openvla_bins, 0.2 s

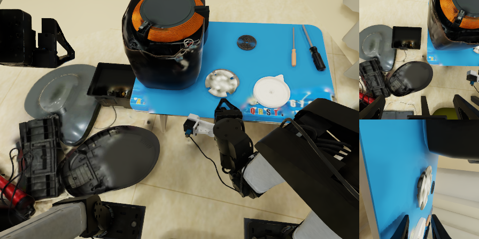R 129 -40 584, 3 -72 69, -7 -69 -72, 32. L -233 -113 336, 10 -9 99, 99 6 -10, 95. Camera 560, -6 -39 -92

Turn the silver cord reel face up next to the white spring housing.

127 120 137 128 128 128 85 128 128 128 128 128 128 255
